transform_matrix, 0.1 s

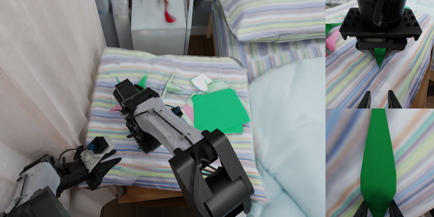R 341 63 13, 1 0 -100, -85 -52 -1, 30. L 289 151 60, 45 -74 -50, -85 -53 1, 24. Camera 71 34 793, 44 -3 -90, -5 -100 0
right matrix: 0.520 -0.854 0.006 0.341 -0.854 -0.520 0.002 0.063 0.002 -0.006 -1.000 0.013; gripper: 0.030
left matrix: 0.269 -0.850 0.453 0.289 -0.421 -0.527 -0.738 0.151 0.866 0.007 -0.499 0.060; gripper: 0.024

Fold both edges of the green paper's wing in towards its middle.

right matrix: 0.531 -0.847 0.012 0.340 -0.847 -0.531 0.004 0.065 0.003 -0.013 -1.000 0.015; gripper: 0.027
left matrix: 0.272 -0.849 0.452 0.288 -0.422 -0.528 -0.737 0.151 0.865 0.010 -0.502 0.058; gripper: 0.023
